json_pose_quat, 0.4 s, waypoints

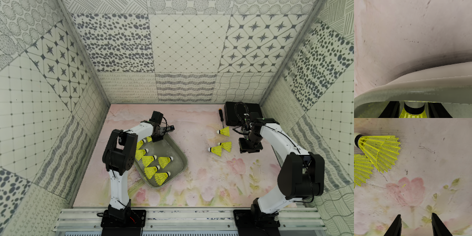R 292 -306 112, 2 -2 -100, 0 -100 2, 40. L 454 184 25, 42 -3 -91, -87 -31 -39, 37. Camera -106 62 878, 63 0 -77, 0 -100 0
{"right": {"position": [0.292, -0.306, 0.112], "rotation": [0.008, 1.000, 0.001, 0.008], "gripper": 0.040}, "left": {"position": [0.454, 0.184, 0.025], "rotation": [0.115, -0.790, 0.575, -0.180], "gripper": 0.037}}

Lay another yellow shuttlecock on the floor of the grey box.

{"right": {"position": [0.298, -0.291, 0.111], "rotation": [-0.002, 0.998, 0.062, 0.008]}, "left": {"position": [0.446, 0.186, 0.058], "rotation": [0.112, -0.791, 0.577, -0.172], "gripper": 0.036}}
